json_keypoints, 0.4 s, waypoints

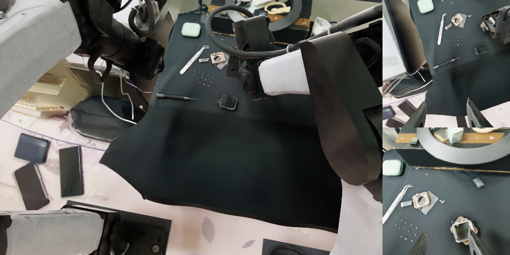R 461 -4 88, 64 13 -76, 5 -99 -13, 49. L 337 185 234, 34 -13 -93, -34 -94 1, 49. Camera 60 6 681, 32 15 -94, 18 -98 -9
{"right": {"points": [384.8, -19.9, 179.2, 459.5, 30.1, 92.6, 463.2, -38.1, 83.7]}, "left": {"points": [295.4, 200.8, 345.9, 325.0, 152.5, 234.7, 348.3, 217.0, 234.0]}}

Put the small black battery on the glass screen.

{"right": {"points": [424.8, -90.1, 133.2, 492.9, -21.3, 56.2, 517.7, -75.9, 52.7]}, "left": {"points": [295.3, 200.8, 345.9, 324.9, 152.5, 234.6, 348.2, 217.0, 234.0]}}
